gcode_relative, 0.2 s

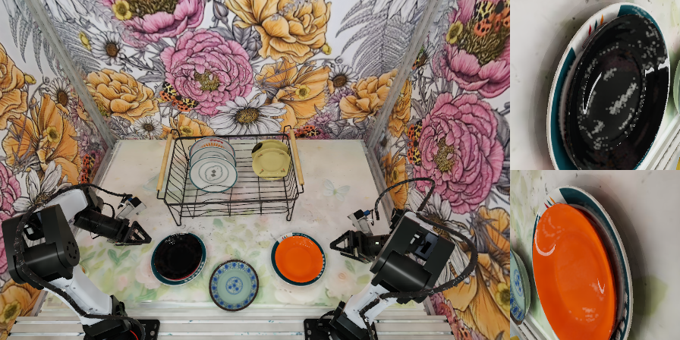R 213 -326 79, 18 76 -62, 4 -63 -77, 69. L 240 284 82, -7 -74 -67, -25 -64 73, 70. Camera -128 -66 882, 63 0 -77, 0 -100 0

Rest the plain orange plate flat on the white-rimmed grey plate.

T1 G91 G1 X-0.2 Y-0.5 Z0.2 A0.1 B0.0 C-0.2 S69.9
T2 G91 G1 X0.0 Y0.0 Z0.0 A0.0 B0.0 C0.0 S70.3
